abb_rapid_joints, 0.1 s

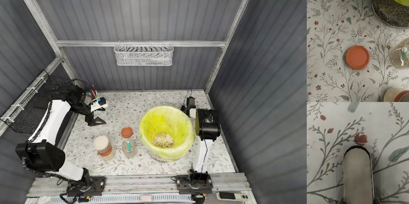R joints -5 120 69 1 0 14, 508 -345 19, 64 -4 -77, -27 -95 -17, 26. L joints 1 89 93 -82 39 73, 303 210 258, 15 -63 -76, -97 -25 1, 94. Camera -130 -71 883, 65 -1 -76, -2 -100 0
T_ROB_R: MoveAbsJ [-5.1,119.6,69.0,0.9,-0.1,14.3], vmax, fine, tool0;
T_ROB_R: g_MoveTo 25.7;
T_ROB_L: MoveAbsJ [1.3,89.3,92.7,-82.1,38.8,73.4], vmax, fine, tool0;
T_ROB_L: g_MoveTo 93.9;

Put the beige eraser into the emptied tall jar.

T_ROB_R: MoveAbsJ [-5.1,116.7,69.9,-4.8,-1.3,14.7], vmax, fine, tool0;
T_ROB_R: g_MoveTo 10.2;
T_ROB_L: g_MoveTo 94.2;
